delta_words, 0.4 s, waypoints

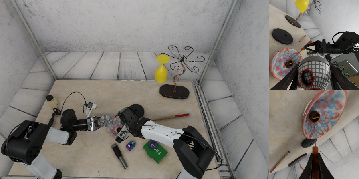R -37 787 450, -18 75 63, -77 -51 38, 13. L -160 738 418, 98 6 17, 15 -81 -56, 64. Camera 895, 0 75 66, 100 1 0

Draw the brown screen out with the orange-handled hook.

R left 13 up 34 away 13 tipaway 4 tipleft 5 close 13 L right 0 tipaway 0 close 11
